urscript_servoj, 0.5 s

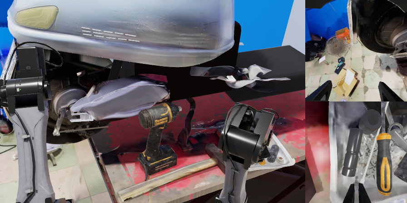R joints -33 82 40 -22 -7 -41, 273 -379 38, 43 -13 -89, 12 -97 20, 8. L joints 8 49 96 -81 -23 17, 153 323 403, 68 50 -53, 27 -85 -46, 79. Camera -580 11 884, 83 -4 -56, -5 -100 0
servoj([-0.5779, 1.4246, 0.7002, -0.3857, -0.1188, -0.7209]) # right
rq_move(232) # right
servoj([0.1441, 0.8632, 1.6802, -1.4221, -0.4035, 0.2935]) # left
rq_move(35) # left

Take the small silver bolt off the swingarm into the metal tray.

servoj([-0.5777, 1.4254, 0.6989, -0.3991, -0.1165, -0.7220]) # right
rq_move(255) # right
